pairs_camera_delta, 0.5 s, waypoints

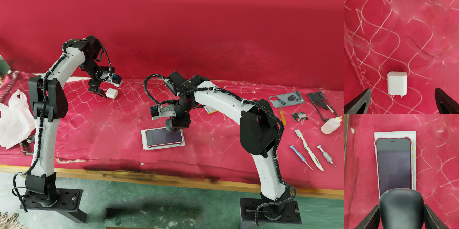R 5 35 983, -31 54 78, -13 -84 53, 60. L -282 -118 1109, 35 53 77, -35 84 -42, 90. Camera 935, 0 -56 -83

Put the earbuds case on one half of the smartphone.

R: position x=-8 y=+10 z=+0 rotation rx=-2.3 ry=-1.5 rz=-1.1 grip=-13 | L: position x=+0 y=+2 z=-3 rotation rx=-0.9 ry=-0.3 rz=+0.2 grip=-1
